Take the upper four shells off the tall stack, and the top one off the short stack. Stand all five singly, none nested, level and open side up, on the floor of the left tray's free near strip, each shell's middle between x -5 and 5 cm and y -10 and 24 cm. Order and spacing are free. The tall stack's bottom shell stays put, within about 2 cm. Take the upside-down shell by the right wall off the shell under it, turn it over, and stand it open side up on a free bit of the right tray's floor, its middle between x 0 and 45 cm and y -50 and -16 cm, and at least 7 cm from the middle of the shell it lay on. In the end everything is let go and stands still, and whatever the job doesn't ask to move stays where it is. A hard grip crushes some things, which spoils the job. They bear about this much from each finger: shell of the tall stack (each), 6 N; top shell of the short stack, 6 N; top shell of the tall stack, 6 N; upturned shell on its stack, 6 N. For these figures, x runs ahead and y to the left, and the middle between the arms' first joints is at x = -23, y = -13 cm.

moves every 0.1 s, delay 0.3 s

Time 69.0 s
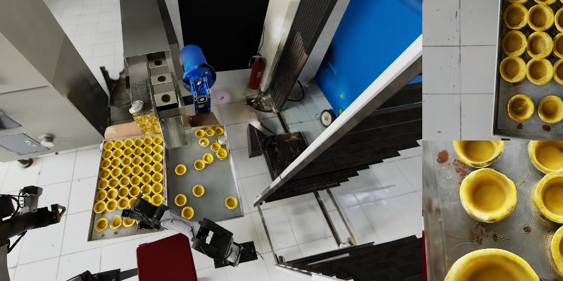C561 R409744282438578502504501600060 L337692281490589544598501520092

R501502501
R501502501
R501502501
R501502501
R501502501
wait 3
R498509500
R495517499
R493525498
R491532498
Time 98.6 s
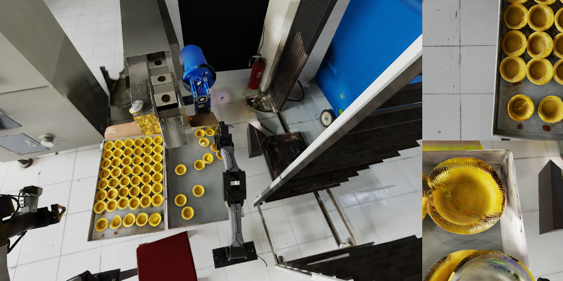C561 R514757402504575567599490506060 L337692281490589544598501520092

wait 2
R500500500500500500493
R500500500500500500493
R500500500500500500495
hold
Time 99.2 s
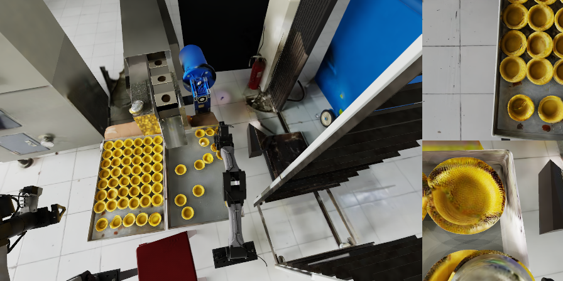C561 R514757402504575567599490506061 L337692281490589544598501520092

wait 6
R500500500500500500506
R500500500500500500506
R500500500500500500505
hold
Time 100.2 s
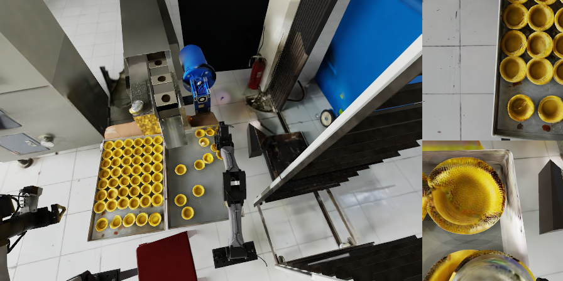C561 R514757402504575566599490506060 L337692281490589544598501520092

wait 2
R500500500500500500492
R500500500500500500492
R500500500500500500495
hold
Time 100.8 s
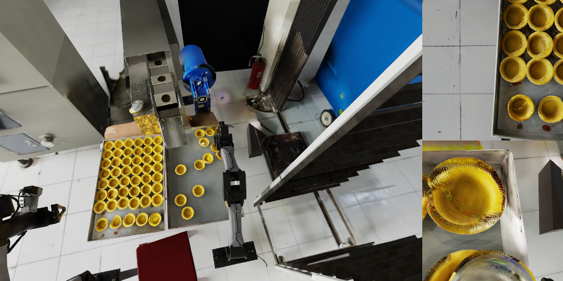C561 R514757402504575566599490506060 L337692281490589544598501520092

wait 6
R500492500
R500485500
R500473500
R500460501
R500453494
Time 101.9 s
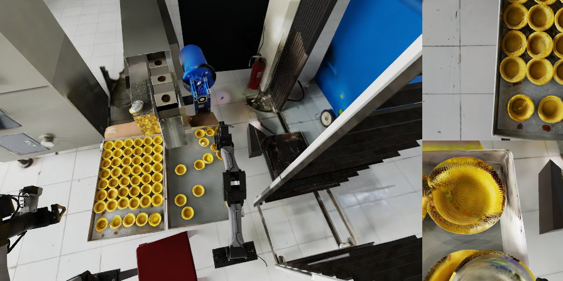C561 R514757402504575566599490506056 L337692281490589544598501520092

R501452485
R502450473
R502442467504500501500
R502439463506500501500
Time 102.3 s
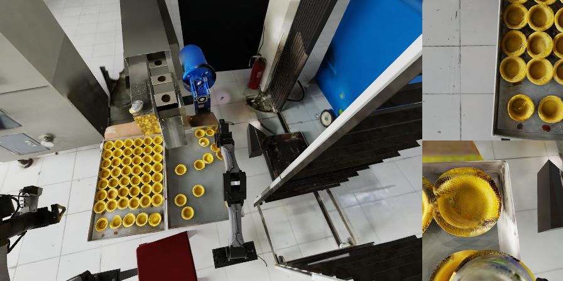C561 R514752401504577564599490506056 L337692281490589544598501520092

R502441462506500501500
R502455474506500501500
R501467488506500500500
R500478496505500500500
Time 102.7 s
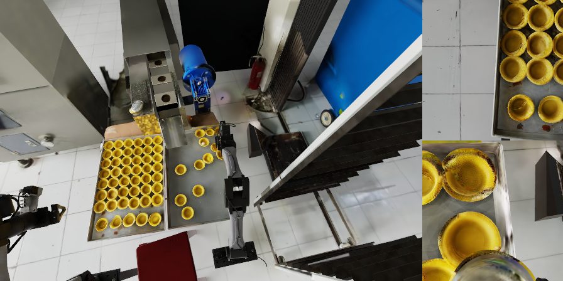C561 R515741389504578563599490507056 L337692281490589544598501520092

R500484497504500500500
R500482498504500500500
R500481499504500500500
R500480500505500500500
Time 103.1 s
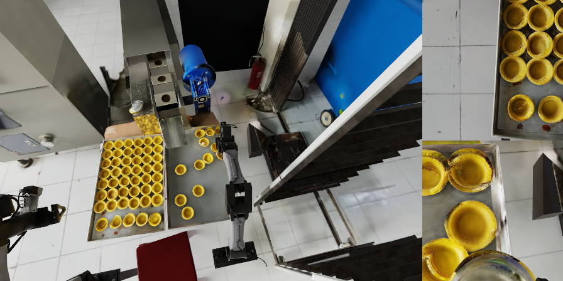C561 R515738386504577564599490506056 L337692281490589544598501520092

R500482500504500500500
R500487500503500500500
R500495502
hold
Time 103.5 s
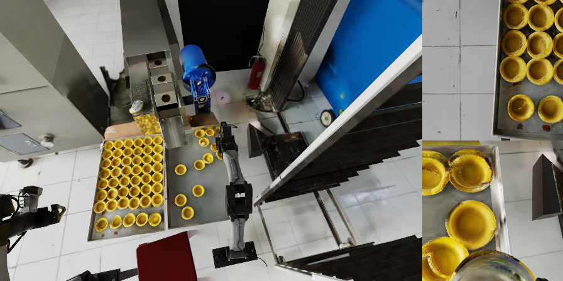C561 R515734385503576565599490506056 L337692281490589544598501520092

R500502502
R500502502
R500502502
R499502502
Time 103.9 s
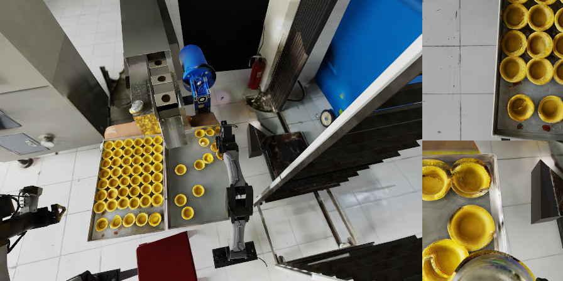C561 R515732385503575566599490506056 L337692281490589544598501520092

R500502502
R500502502
R499502502
R500501502
R500502502
R499502501500500501500
R496503501500501504500
R492504499498502508500
R486506497497503514500
R480507495495505519500
R474509492492506525500
R469511488488507529500
R465514483484509533500
R461518478479510536500
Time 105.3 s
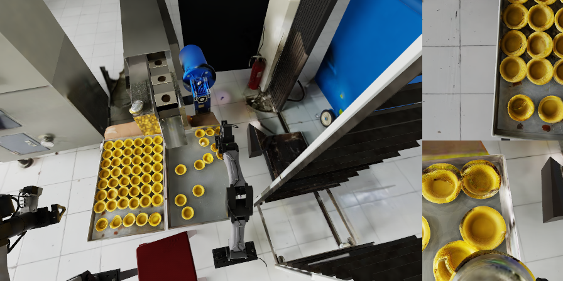C561 R512732386496575567600503503056 L337692281490589544598501520092

R459520473475511539500
R456518470471512541500
R454515466468513542500
R452510464464513543500
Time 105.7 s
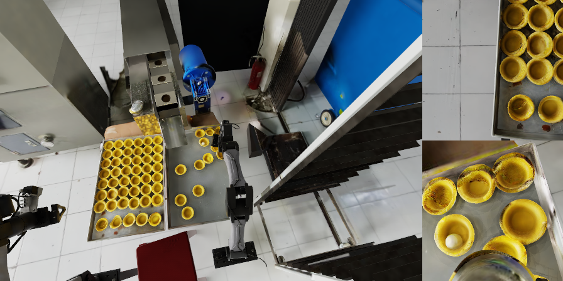C561 R503731384478576561594533493056 L337692281490589544598501520092

R451507461461514543500
R451503459458514542500
R452500456455513541500
R453495456452512540500
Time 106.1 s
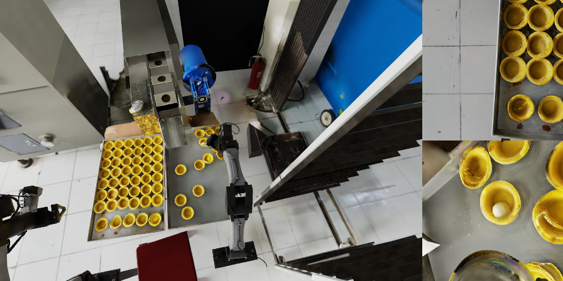C561 R492731378455575549573562472056 L337692281490589544598501520092

R456492456450512538500
R460489457449511536500
R463487457448509533500
R466485460449508531500
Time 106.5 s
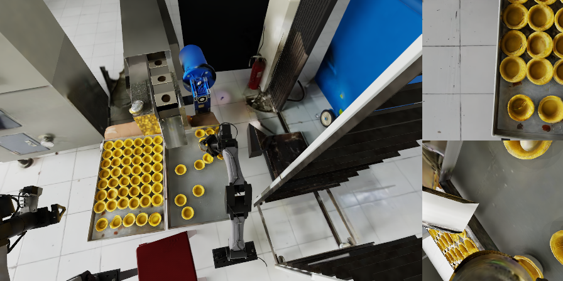C561 R481727371434567533542570442056 L337692281490589544598501520092

R469484462450506528500
R473484463451505525500
R476484466454503523500
R480486469457502520500
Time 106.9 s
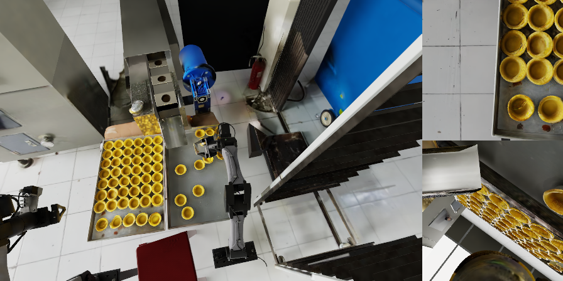C561 R473721364418554519517554417056 L337692281490589544598501520092

R482489472461501517500
R485492476466500514500
R487496478472500511500
R490499481477499508500
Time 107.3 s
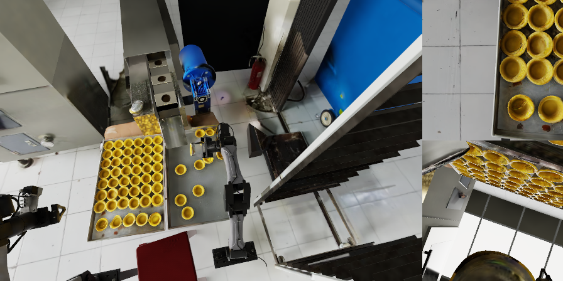C561 R469715360410543509505530405056 L337692281490589544598501520092

R491502483481498506500
R492503484484498505500
R492504484484498504500
R493505485485498504500
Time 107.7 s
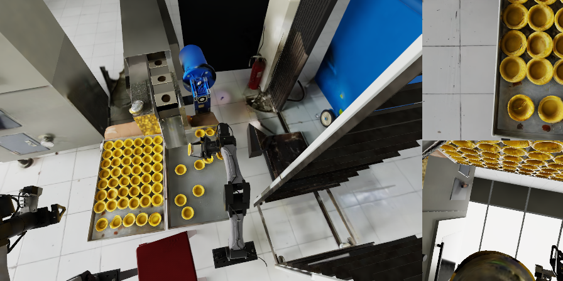C561 R468712358408538506502520402056 L337692281490589544598501520092

R494505486486498503500
R496506489489499502500
R499505493492499500500
R500502495496500500500
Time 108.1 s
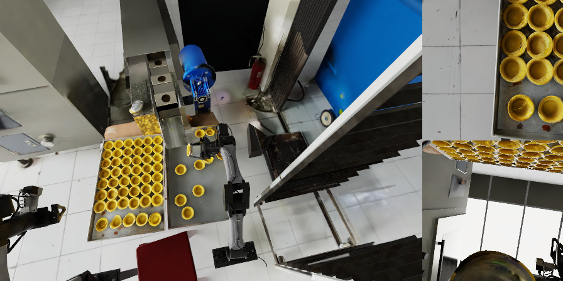C561 R466712356406535502503514401056 L337692281490589544598501520092

R501502497
hold
L500500503
L502501510502499499500
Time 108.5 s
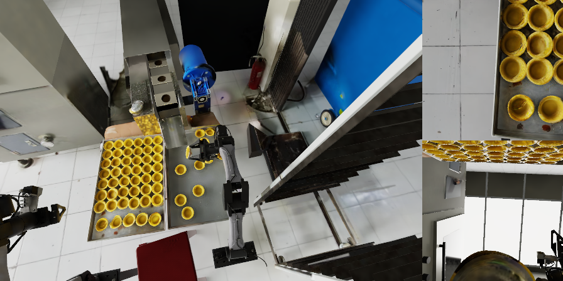C561 R466713354406534499503506400056 L337692281490589544598501520092

L504501521504499498500
L507502537507498496500
R500497501 L512503553511498495500
R500497501 L517503566514497492500
R500497501 L525503575517496490500
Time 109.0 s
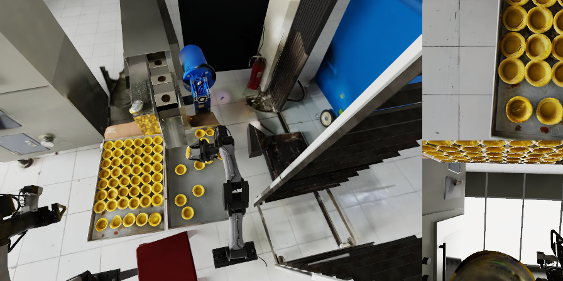C561 R466714354406534499503505400056 L338693284491589545598500521092

R500497501 L535504582518496486500
R500497501 L546505586520496483500
R500497501 L557504588521496479500
R500497501 L568504586521496476500
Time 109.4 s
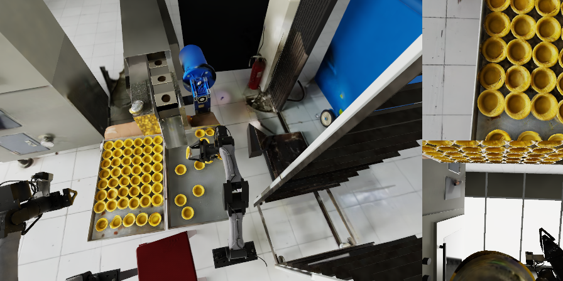C561 R466714354406534499503505400056 L347696306497583556597488522092

R500497501 L579502584521497473500
R500497501 L589502577519499470500
R500497501 L597501569518500468500
R500497500 L602500558516501466500
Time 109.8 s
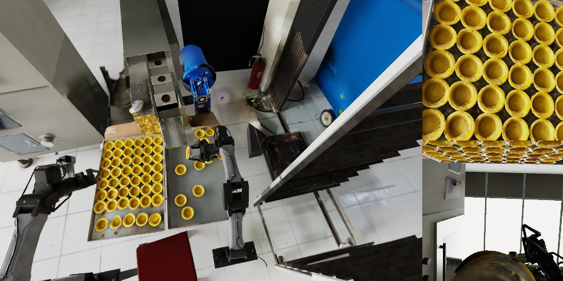C561 R466714354406534499503505400056 L369700329512573567592466520092

R500497500 L606500547514503465500
R500498500 L607499536511504464500
R500498500 L605499525509505465500
R500498500 L600499515507506466500
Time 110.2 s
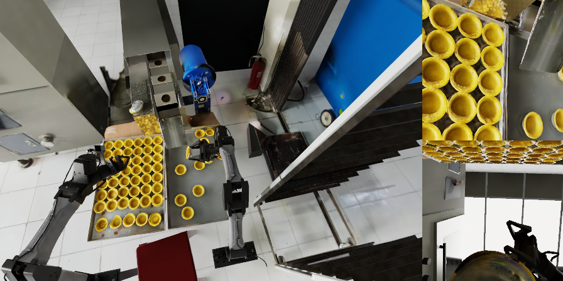C561 R466714354406534499503505400056 L396704342531561573581443514092

R500498500 L593499506505507467500
L584498499503507470500
L573498495502507473500
L561497493502506477500
